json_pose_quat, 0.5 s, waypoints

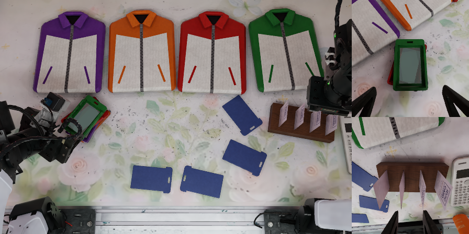R 259 -323 130, -1 0 -100, -19 -98 0, 33. L 223 279 94, 52 -36 -77, -57 -82 0, 91. Camera 1 -2 872, 30 1 -95, 0 -100 -1
{"right": {"position": [0.259, -0.323, 0.130], "rotation": [0.001, -0.995, 0.096, 0.006], "gripper": 0.033}, "left": {"position": [0.223, 0.279, 0.094], "rotation": [0.102, 0.899, -0.279, 0.321], "gripper": 0.091}}

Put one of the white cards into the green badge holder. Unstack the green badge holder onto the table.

{"right": {"position": [0.268, -0.272, 0.130], "rotation": [0.001, -0.995, 0.095, 0.004], "gripper": 0.032}, "left": {"position": [0.222, 0.277, 0.061], "rotation": [0.103, 0.900, -0.278, 0.320]}}
